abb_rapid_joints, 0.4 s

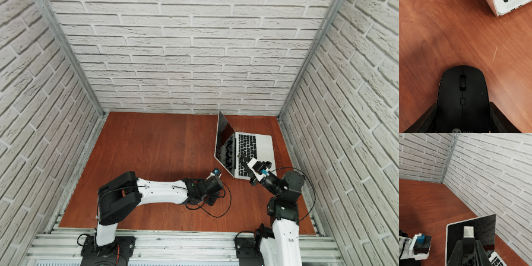R joints -14 35 22 14 -59 -25, 248 -219 268, 72 70 0, 63 -65 42, 13. L joints -67 113 72 -19 -17 -27, 223 -106 34, 44 -33 -84, -58 -82 1, 58. Camera -122 -45 882, 63 -1 -78, 1 -100 2
T_ROB_R: MoveAbsJ [-14.3,35.1,21.5,14.4,-58.8,-24.7], vmax, fine, tool0;
T_ROB_R: g_MoveTo 12.9;
T_ROB_L: MoveAbsJ [-66.9,113.1,71.9,-18.9,-16.8,-27.5], vmax, fine, tool0;
T_ROB_L: g_MoveTo 57.6;

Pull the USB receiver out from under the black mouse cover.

T_ROB_R: g_MoveTo 6.2;
T_ROB_L: MoveAbsJ [-66.8,113.7,70.6,-18.2,-16.8,-27.4], vmax, fine, tool0;
T_ROB_L: g_MoveTo 50.4;
